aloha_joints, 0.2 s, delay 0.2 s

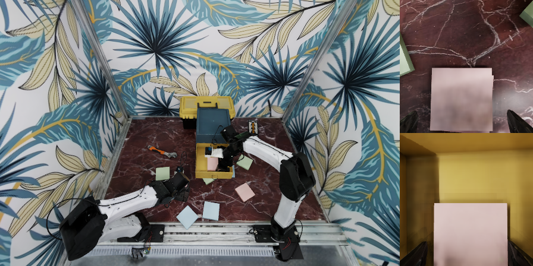R joints 31 105 82 -52 -22 -55, 305 -46 102, -1 45 -89, 100 -3 -3, 84. L joints -49 64 28 -30 -16 -31, 188 156 40, 45 -12 -89, -27 -96 0, 93. Camera -131 63 877, 64 -2 -77, 0 -100 2
[-0.852, 1.118, 0.492, -0.526, -0.276, -0.533, 0.99, 0.539, 1.833, 1.423, -0.903, -0.386, -0.952, 0.89]

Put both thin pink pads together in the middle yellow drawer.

[-0.832, 1.179, 0.414, -0.378, -0.266, -0.506, 1.00, 0.425, 1.740, 1.618, -1.289, -0.443, -1.218, 0.88]
